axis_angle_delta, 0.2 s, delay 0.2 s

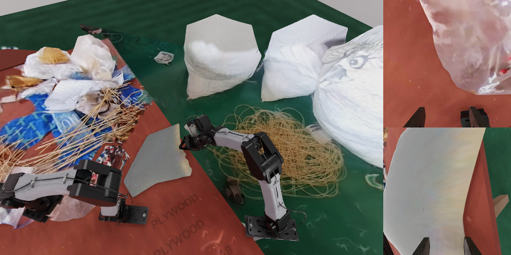R 329 90 43, 0 68 -73, 34 -69 -64, 37. L -26 540 139, -3 12 -99, 97 -23 -5, 49. Camera -147 28 940, 56 3 -83, 8 -100 2

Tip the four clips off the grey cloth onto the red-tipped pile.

right position: 2.6 -4.9 5.3; rotation: -0.01 -0.81 -0.59 0.4; gripper: 6.5
left rotation: -0.68 -0.19 -0.71 0.1; gripper: 5.0
